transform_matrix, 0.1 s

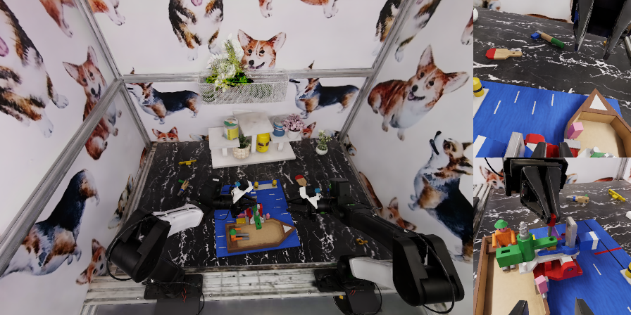R 227 -132 158, 18 95 -24, 98 -19 0, 32. L 251 8 151, 14 -93 -33, -98 -19 11, 11. Camera -145 74 863, 66 -1 -75, -3 -100 -2
right matrix: 0.043 0.982 0.182 0.227 0.232 -0.187 0.955 -0.132 0.972 0.001 -0.236 0.158; gripper: 0.032
left matrix: 0.166 -0.976 0.142 0.251 -0.305 -0.188 -0.933 0.008 0.938 0.111 -0.329 0.151; gripper: 0.011

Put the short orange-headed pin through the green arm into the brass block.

right matrix: 0.042 0.982 0.183 0.227 0.232 -0.187 0.955 -0.132 0.972 0.002 -0.235 0.158
left matrix: 0.045 -0.991 0.126 0.249 -0.242 -0.133 -0.961 0.008 0.969 0.013 -0.245 0.161; gripper: 0.000
